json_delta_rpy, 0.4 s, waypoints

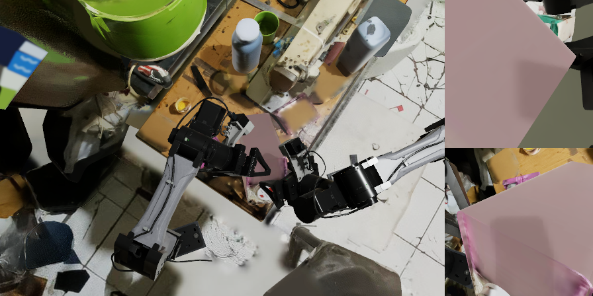R 68 -23 258, 54 47 -70, 26 -88 -40, 92. L 97 32 272, -48 -64 -60, -30 -52 80, 92. Camera -18 150 1301, 18 -7 -98, -33 -94 0

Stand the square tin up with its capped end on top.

{"right": {"position": {"x": 42.3, "y": 1.8, "z": 30.7}, "rotation": {"roll": 9.9, "pitch": 0.0, "yaw": 7.5}}, "left": {"position": {"x": 65.4, "y": -50.5, "z": 17.6}, "rotation": {"roll": -10.1, "pitch": -8.7, "yaw": -1.2}}}
